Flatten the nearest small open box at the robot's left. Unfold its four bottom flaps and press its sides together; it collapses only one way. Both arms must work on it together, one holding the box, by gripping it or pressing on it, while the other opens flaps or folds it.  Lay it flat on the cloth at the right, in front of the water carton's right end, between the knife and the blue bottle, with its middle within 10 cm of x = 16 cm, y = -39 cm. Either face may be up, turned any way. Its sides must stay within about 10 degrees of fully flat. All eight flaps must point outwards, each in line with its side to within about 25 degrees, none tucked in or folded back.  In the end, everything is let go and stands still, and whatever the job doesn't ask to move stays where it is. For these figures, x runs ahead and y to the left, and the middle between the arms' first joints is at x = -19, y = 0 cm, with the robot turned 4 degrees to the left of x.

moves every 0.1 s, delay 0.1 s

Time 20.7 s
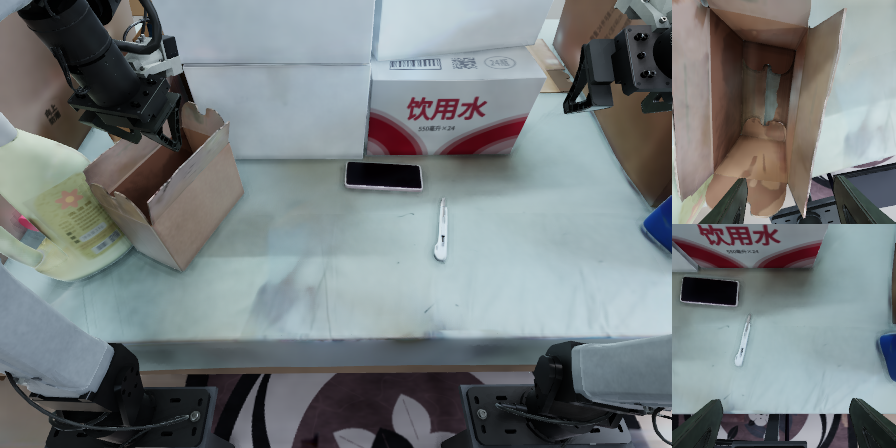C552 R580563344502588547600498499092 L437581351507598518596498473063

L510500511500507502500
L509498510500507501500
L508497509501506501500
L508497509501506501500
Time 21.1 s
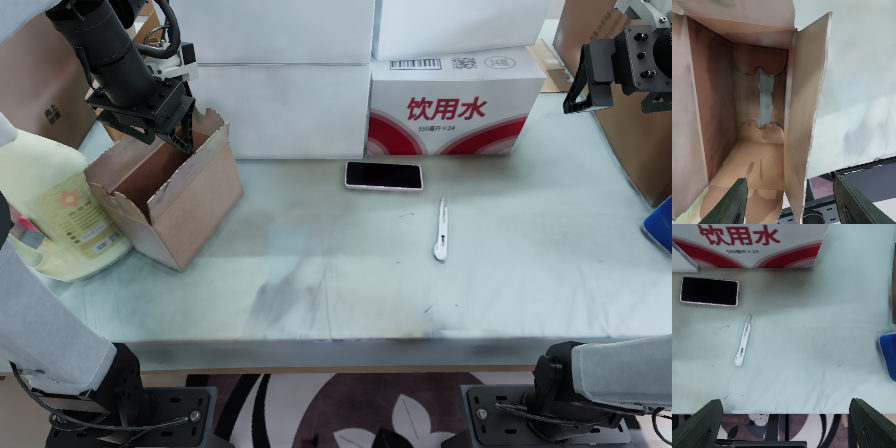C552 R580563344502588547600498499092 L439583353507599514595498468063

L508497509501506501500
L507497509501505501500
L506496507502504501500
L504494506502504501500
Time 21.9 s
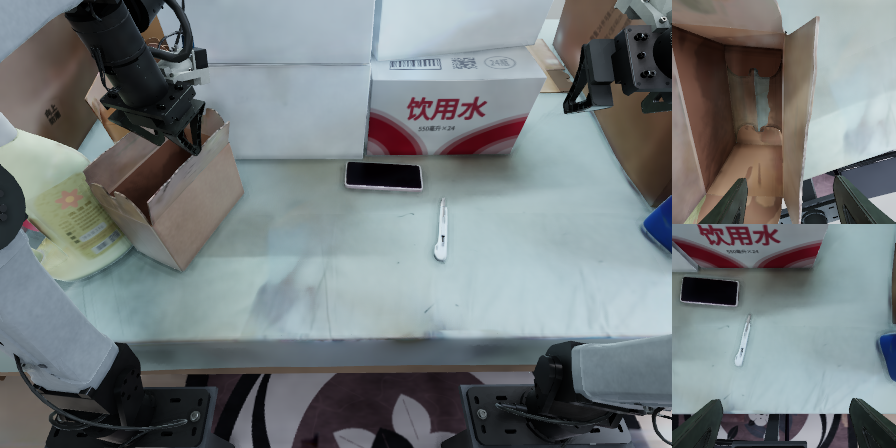C552 R580563344502588547600498499092 L441585354507599511593498464063

L502494504502502500500
L502496503
L502499501
hold
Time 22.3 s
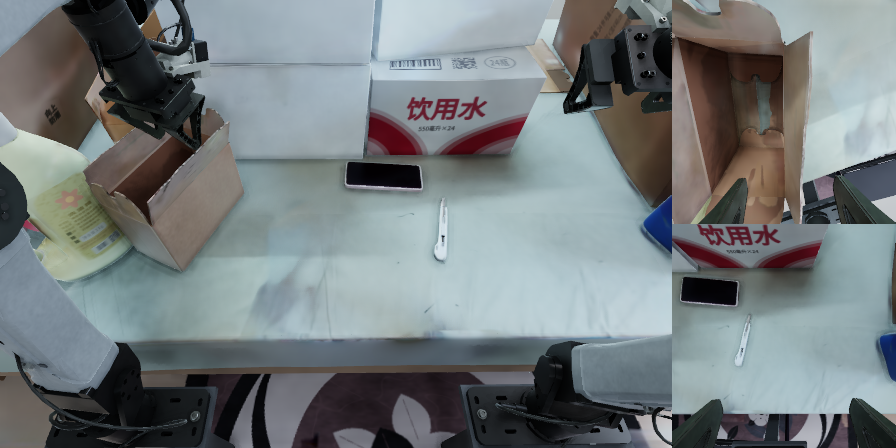C552 R580563344502588547600498499092 L442583355507599513593498462063

hold
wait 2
L501515502500500500495
L502529503500500500495
L502538500
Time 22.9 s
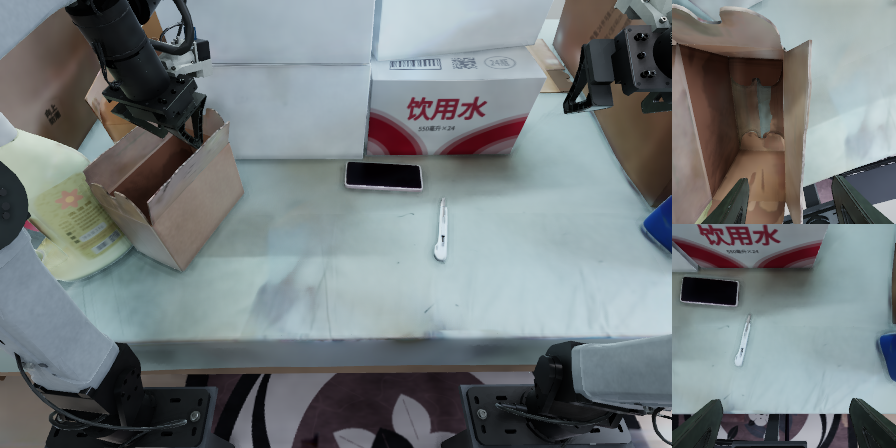C552 R580563344502588547600498499092 L442585357507599515592499462060

L500536494497500500494
L498528494499499500494
L498523493
L497516493
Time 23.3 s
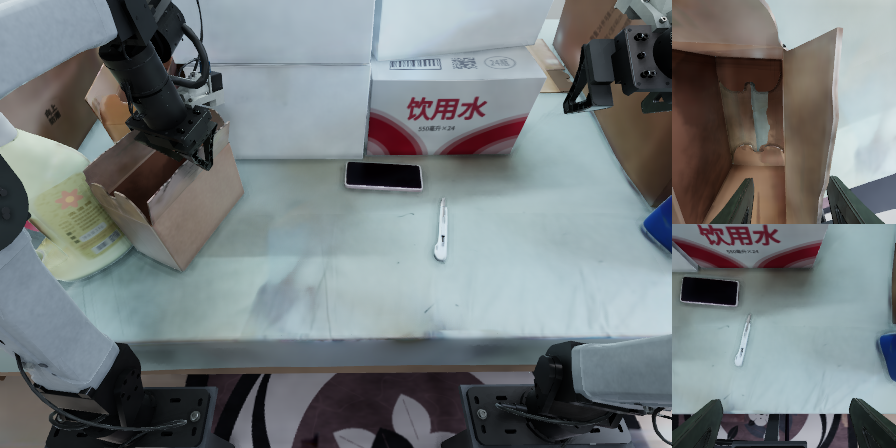C552 R580563344502588547600498499092 L443597358507599512592498461054

L497511494501499500494
L496508495502499500494
L496506495
L495506495
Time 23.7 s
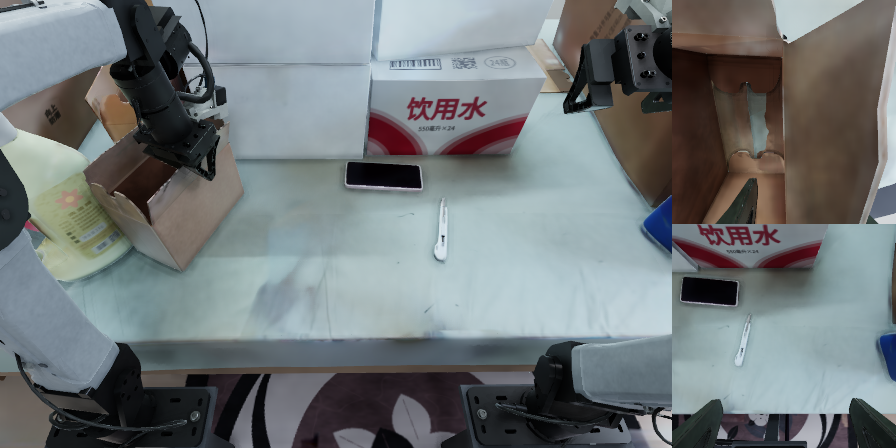C552 R580563344502588547600498499092 L443602358507599512592498461049

L495503495
L494503495
L493503496
L494501495501500500460
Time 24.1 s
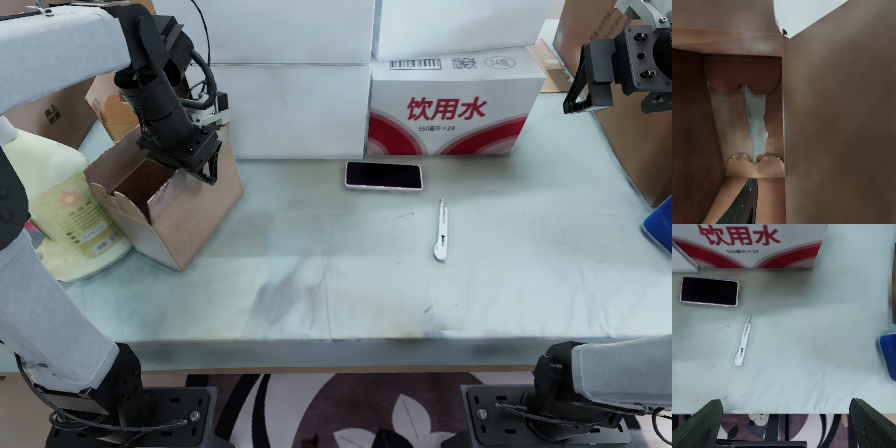C552 R580563344502588547600498499092 L443605358507599512592498461048

L494499495501499500460
L494499495501499500474
L494501495500498500493
L494502495
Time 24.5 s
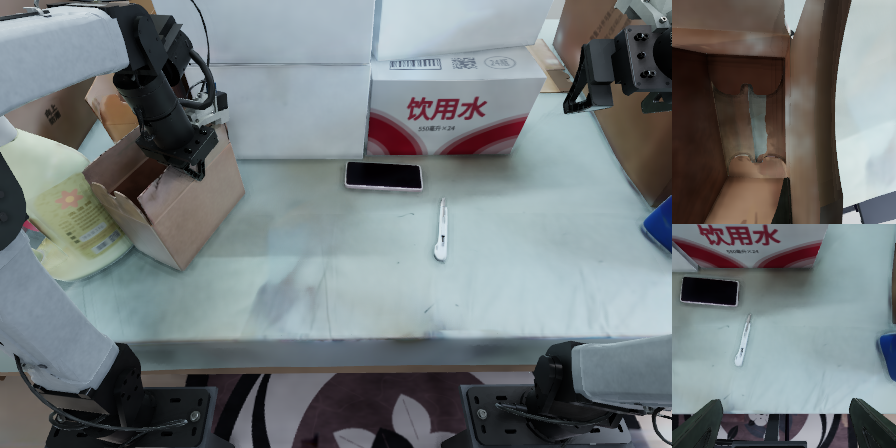C552 R580563344502588547600498499092 L442604358507599513592499460002

L495502495
L495502495
L496502497
L497501498
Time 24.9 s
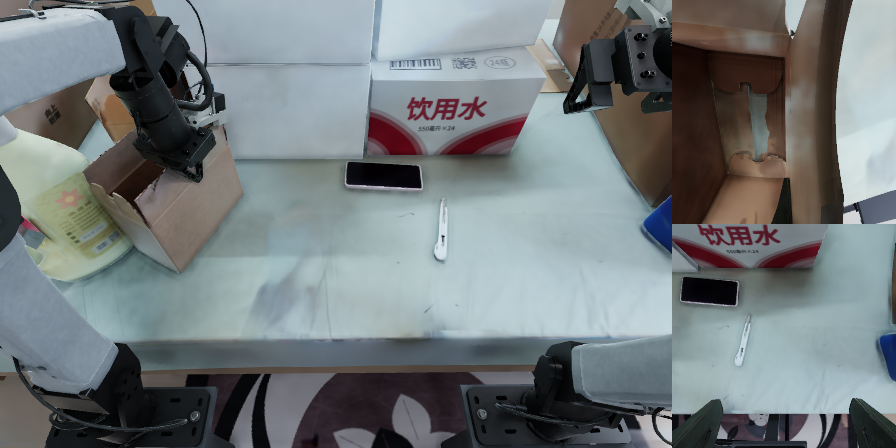C552 R580563344502588547600498499092 L442604357507599513592499461002

L498502499
L499502500
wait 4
R492505496502501501500 L503488500
R484509491504502503500 L506473500
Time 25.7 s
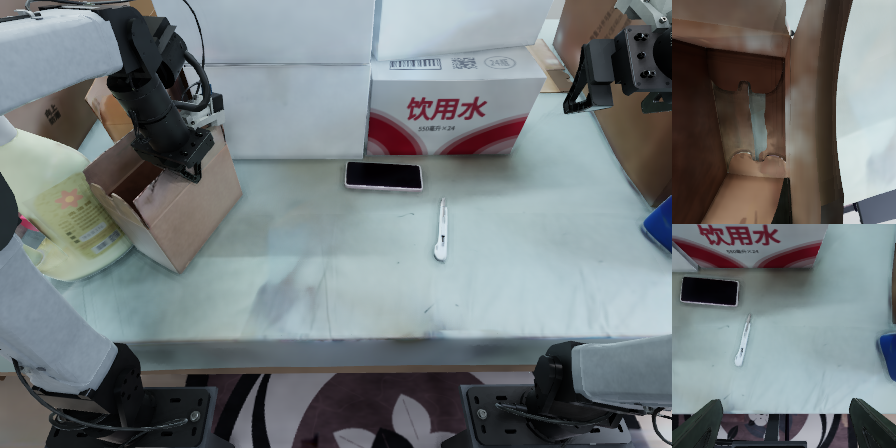C552 R580563344502588547600498499092 L441604357507599513592498461002

R478510487506503504500 L514463502500498493499
R475506485508504505500 L523458508502496485499
R475506485508505505500 L530462509501494478499
R476508486507505505500 L533468506499493474499
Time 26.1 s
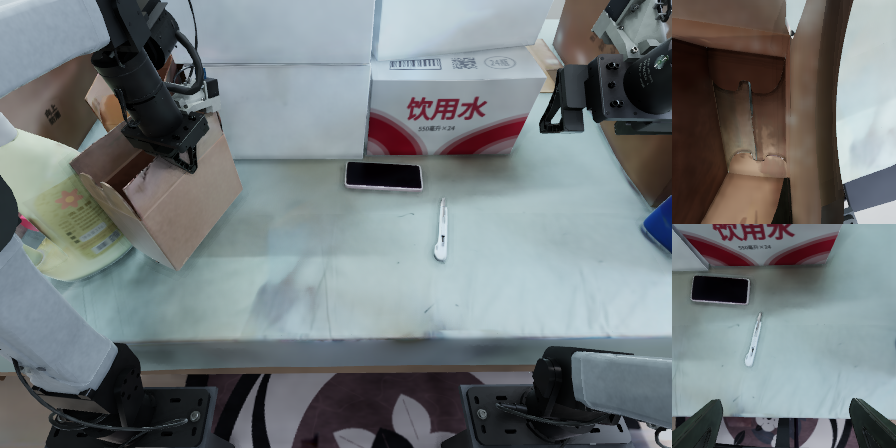C552 R573568340499586551600502499092 L443596355512599510593492463002

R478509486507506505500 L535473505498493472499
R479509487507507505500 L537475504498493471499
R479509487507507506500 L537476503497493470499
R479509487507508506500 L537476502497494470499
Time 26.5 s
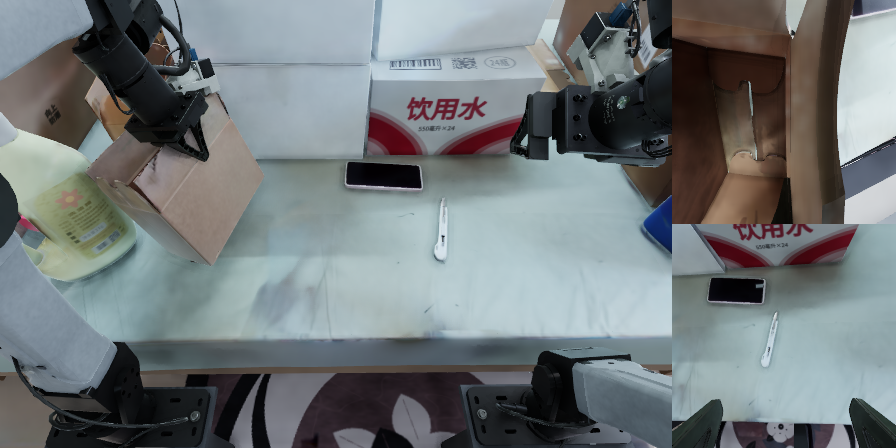C552 R564573335496583556600507497092 L450590355534593510591470471002

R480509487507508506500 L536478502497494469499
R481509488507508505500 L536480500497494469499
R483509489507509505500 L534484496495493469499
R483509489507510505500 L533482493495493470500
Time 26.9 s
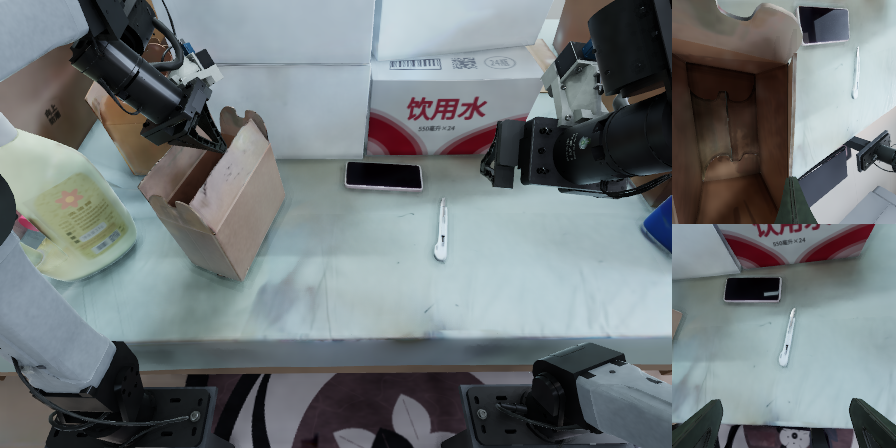C552 R555577331492579561599512497092 L457588356557581511581446478000

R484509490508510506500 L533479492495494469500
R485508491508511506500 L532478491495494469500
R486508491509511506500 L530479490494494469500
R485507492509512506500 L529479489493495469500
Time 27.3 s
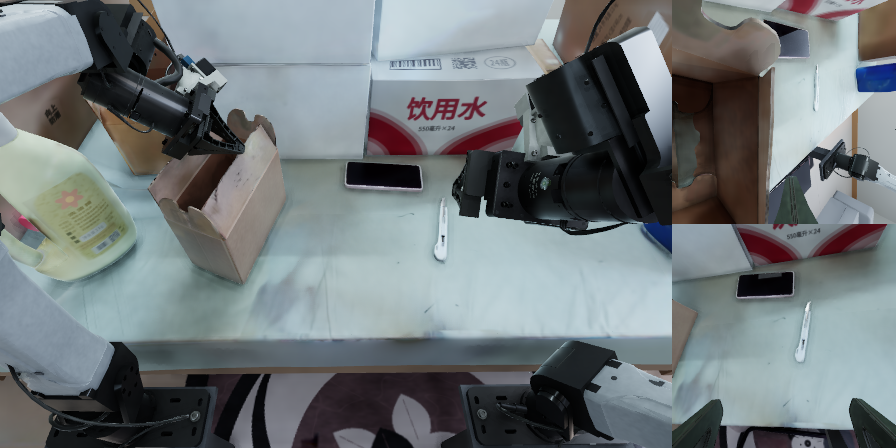C552 R546582326490576565599516496092 L464588356575564515566426485000

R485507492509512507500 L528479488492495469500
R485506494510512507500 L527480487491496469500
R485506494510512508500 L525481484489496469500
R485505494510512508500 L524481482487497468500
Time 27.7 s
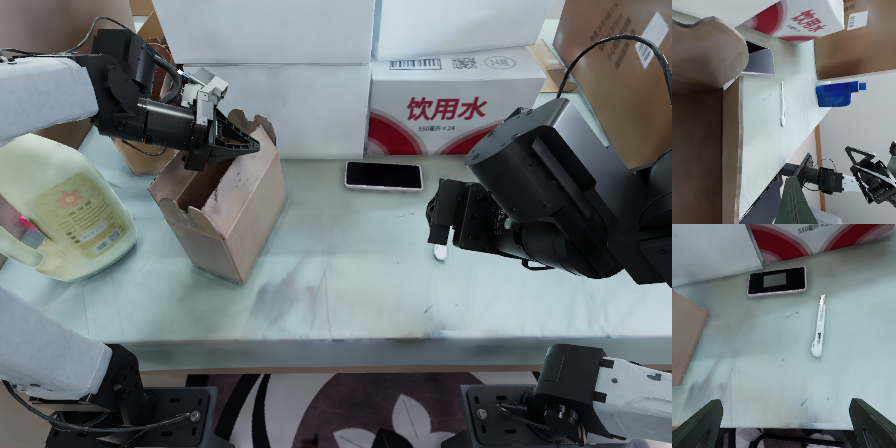C552 R539587321489571569598521494092 L470586357588541524545412486000

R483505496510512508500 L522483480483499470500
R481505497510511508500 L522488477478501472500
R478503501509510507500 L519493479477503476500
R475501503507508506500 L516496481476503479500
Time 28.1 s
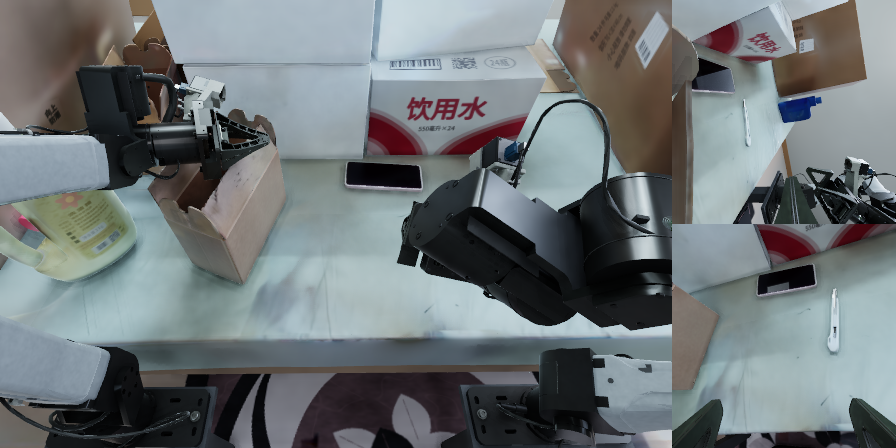C552 R531591318490567574596526490092 L474582356594513531520404482000

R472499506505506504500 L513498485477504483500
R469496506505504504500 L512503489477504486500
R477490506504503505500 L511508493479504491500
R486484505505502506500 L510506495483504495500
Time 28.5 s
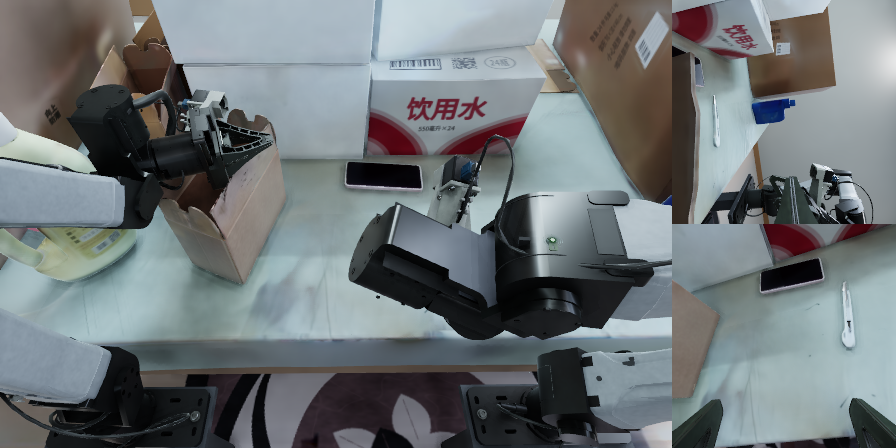C552 R523596319494566575596524486092 L476580352595500531503400491000

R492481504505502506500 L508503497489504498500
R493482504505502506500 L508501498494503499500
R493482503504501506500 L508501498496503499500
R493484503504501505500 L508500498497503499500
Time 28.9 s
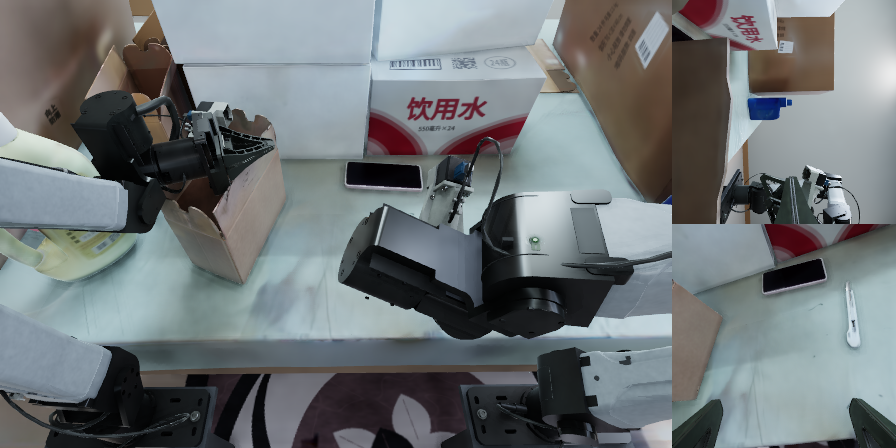C552 R522596319494565576595526485092 L476582352595500530500400500000

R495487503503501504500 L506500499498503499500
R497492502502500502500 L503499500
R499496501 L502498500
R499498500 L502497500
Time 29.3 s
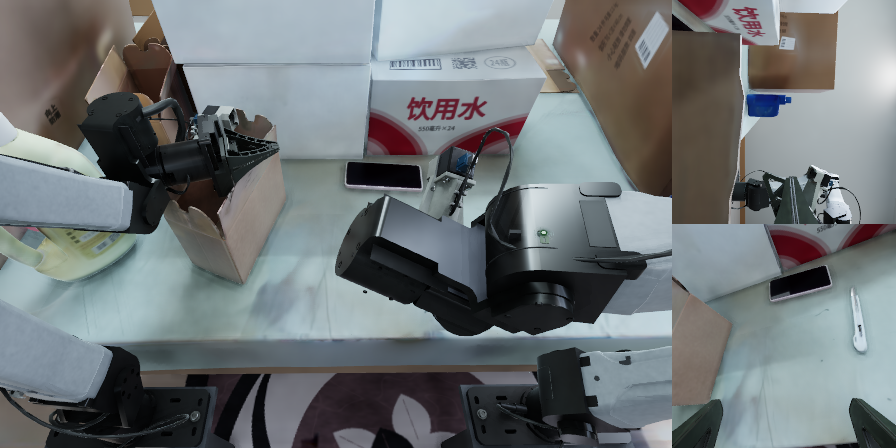C552 R520592320493563578594529485092 L478582352596500529499400504000

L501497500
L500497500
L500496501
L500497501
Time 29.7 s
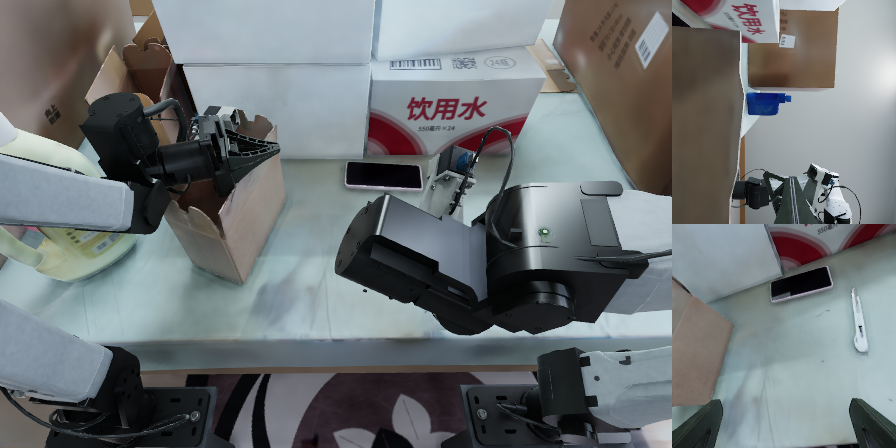C552 R520592320493562578594530485092 L478582351596500528499400504000

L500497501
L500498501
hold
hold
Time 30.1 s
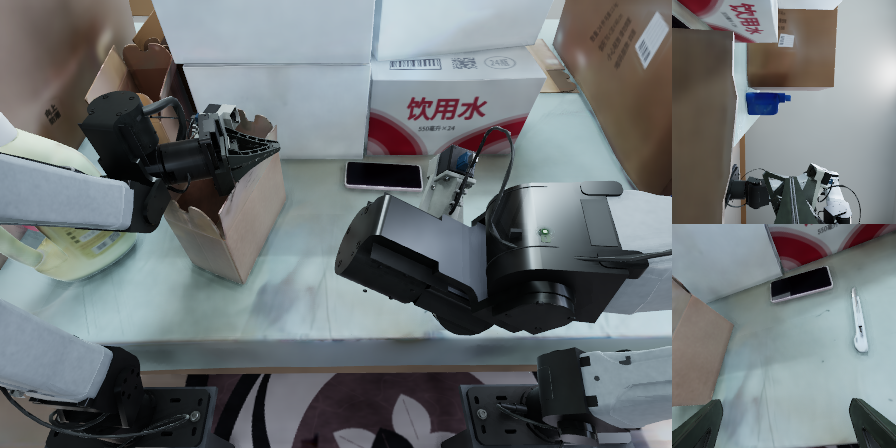C552 R520592320492562578594530485092 L478582351596500527499400503000

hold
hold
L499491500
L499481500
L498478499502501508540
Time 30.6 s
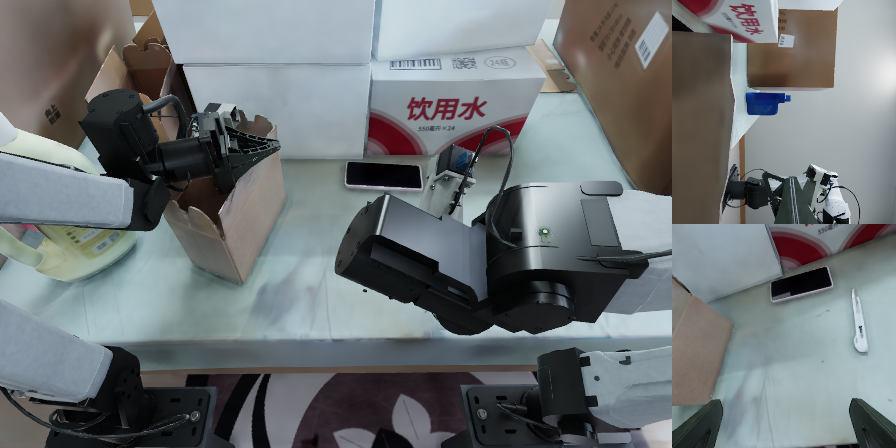C552 R520592320492562578594529486092 L478581352596500527499400505000

L496477497505503516540
L495477496517505521540
L494477498528508523523
L493484501529509524514
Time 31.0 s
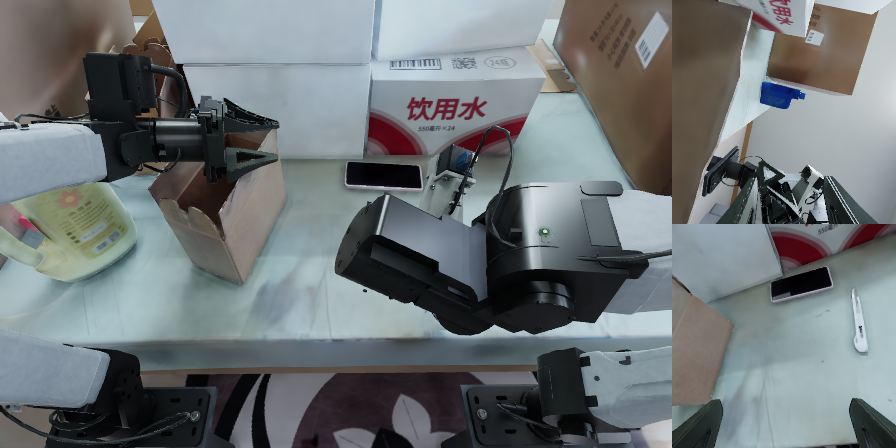C552 R520592320492562578594529486092 L478578350596520521515404523053

L492490505528509525500
L492498508524508526500
L491503508520508527500
L492504506517508528500
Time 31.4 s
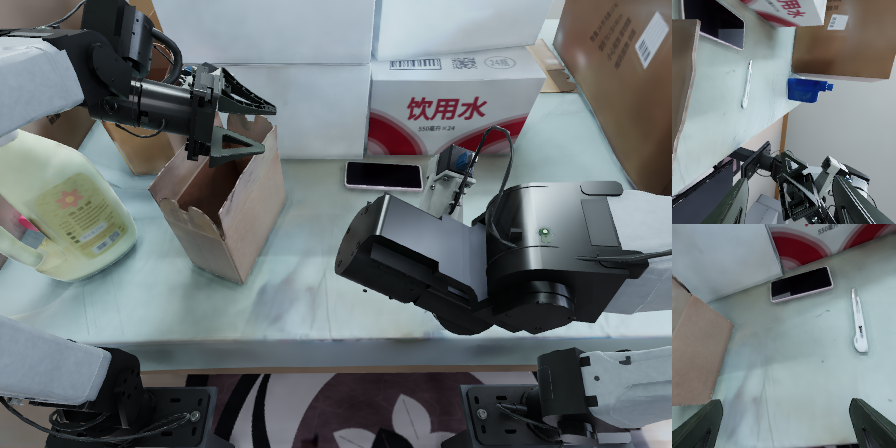C552 R520592320492562578594529486092 L476573349591539516538408508062

L491505506515508528500
L491506505513507528500
L490507504510507528500
L489508504508506528500
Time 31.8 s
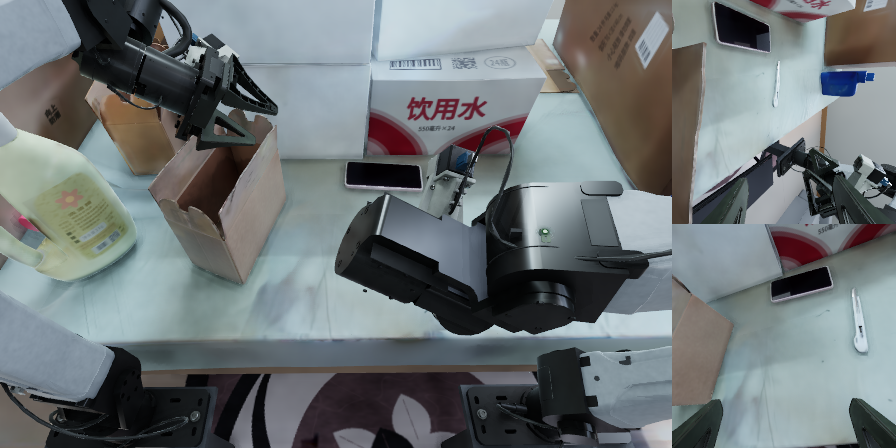C552 R520592320492562578594530486092 L475572349579560513561421495062

L488509504507506528500
L486513504506506528500
L486515503506505528500
L485518503505505528500
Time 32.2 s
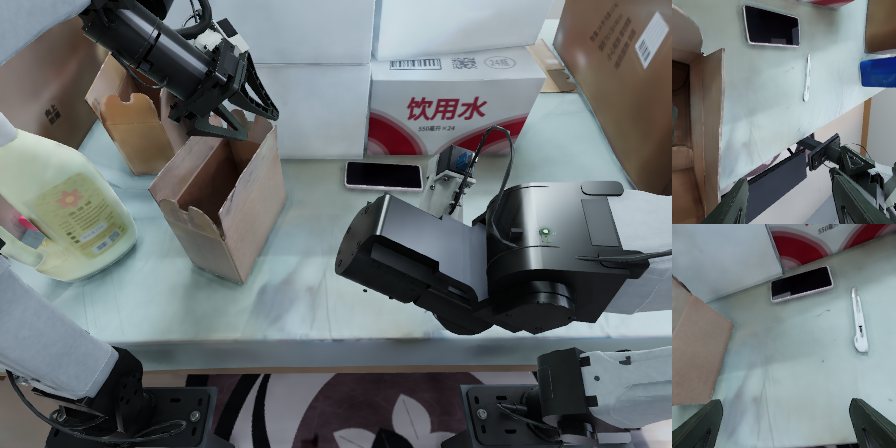C552 R520592320492562578594530486092 L474572349562577512578439486062

L485519502504505528500
L484519503504505528500
L483519503504504528500
L485514503503503521500
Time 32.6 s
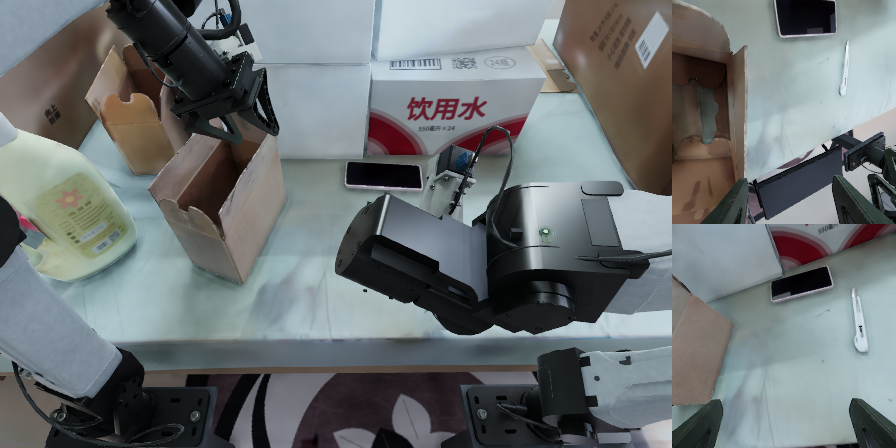C552 R520592320492562578594530486092 L473576349542590511590461479062

L485512502503502519500
L485511502503503519500
L487511500502503519500
L487511501502503519500
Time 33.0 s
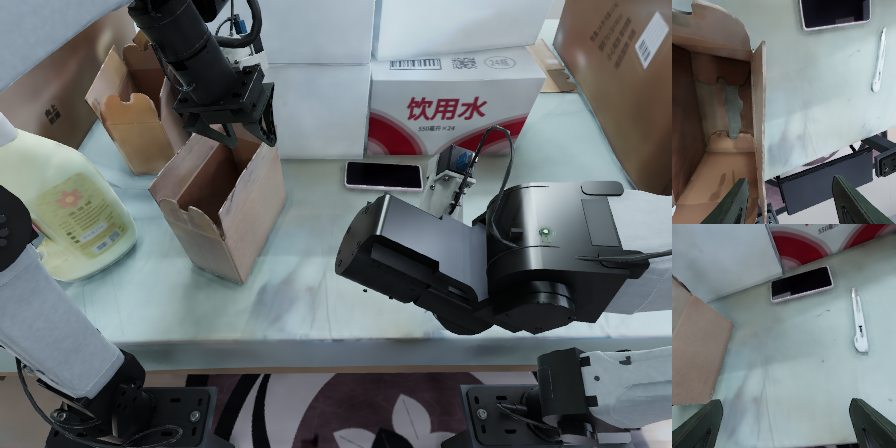C552 R520592320492562578594530486092 L471579349527596513594477475062

L487512501502503520500
L487511501502503520500
L488508501502502515500
L489505502501501510500
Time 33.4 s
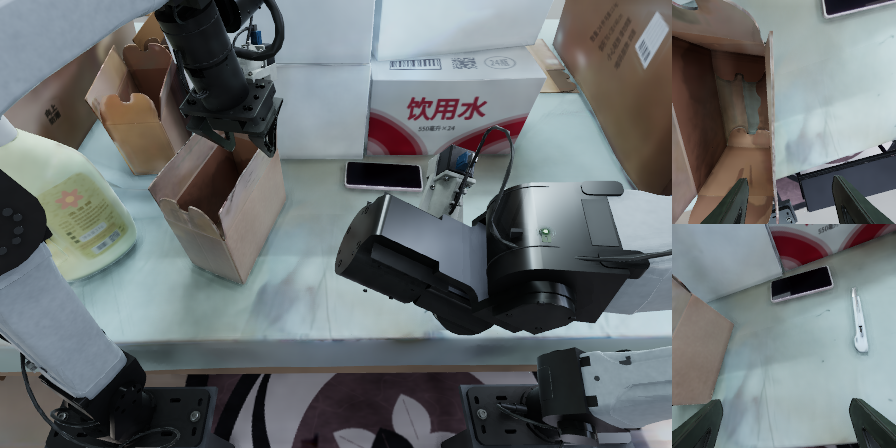C552 R520592320492562578594530486092 L470582349512598513595492471062

L490502502501500507500
L492502501500500505500
L493502500500500504500
L494503499499500504500
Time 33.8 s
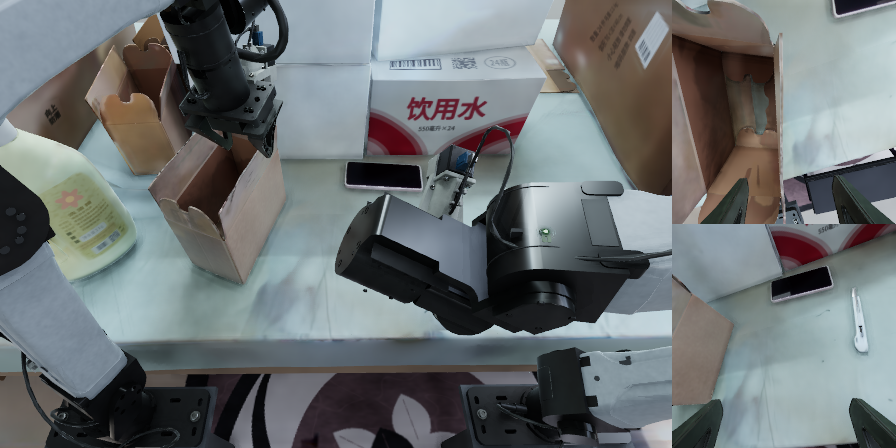C552 R520592320492562578594530486092 L469582349508599515596497471062

L495503499499500503500
L496503500
L498502500
hold
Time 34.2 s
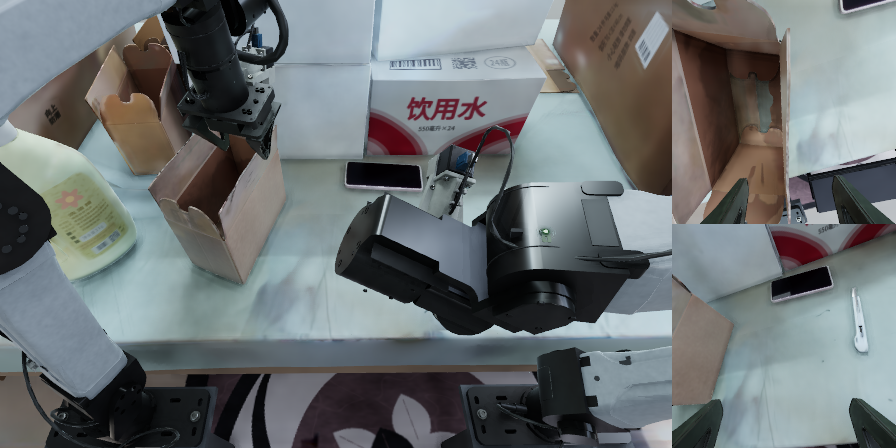C552 R520592320492562578594530486092 L468583349505599514596499471062

hold
hold
L500516502
L500530505
L500537504499499501500
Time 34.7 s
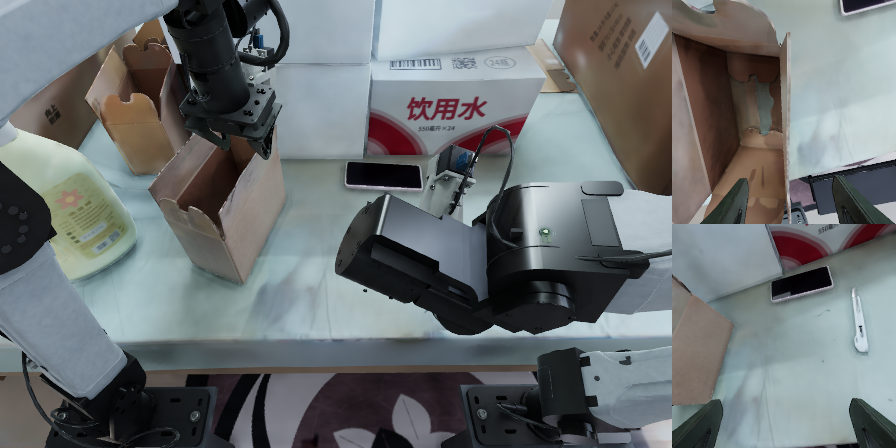C552 R520592320492562578594530486092 L468585350505599515596499471062

L498533500498499501491
L497527498499499500491
L497523497500499500495
L496518497
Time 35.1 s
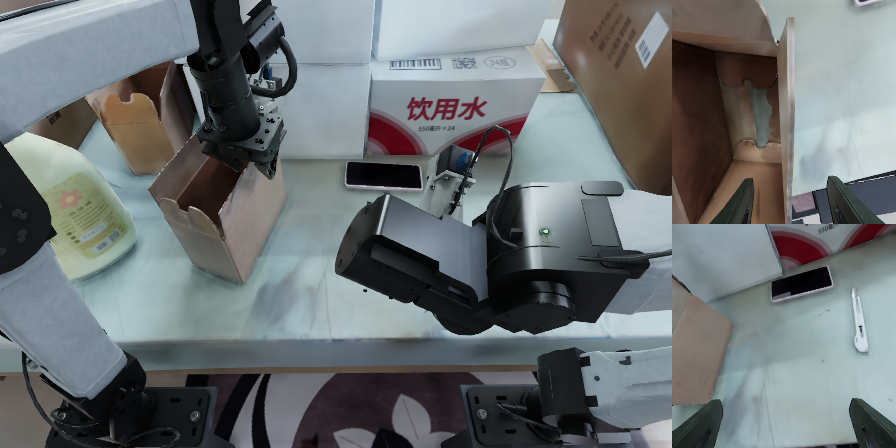C552 R520592320492562578594530486092 L469596351504599514596500470054

L497508497
L497505498501499499494
L497505498501499499494
L496506498
